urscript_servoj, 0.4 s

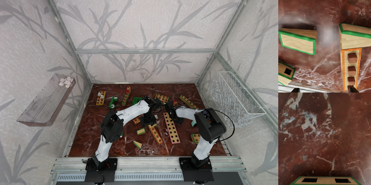R joints 23 104 55 -36 35 81, 322 -272 21, 29 -49 -82, -86 -51 0, 63. L joints -50 118 102 -79 9 -69, 220 -2 107, -17 -4 -98, 32 -95 -2, 51. Camera -116 56 886, 64 0 -77, -1 -100 -1
servoj([0.4024, 1.8218, 0.9629, -0.6258, 0.6029, 1.4109]) # right
rq_move(83) # right
servoj([-0.8741, 2.0603, 1.7850, -1.3747, 0.1623, -1.1973]) # left
rq_move(115) # left

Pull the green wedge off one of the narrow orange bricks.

servoj([0.3985, 1.8301, 0.9663, -0.6366, 0.6054, 1.4101]) # right
rq_move(180) # right
rq_move(112) # left
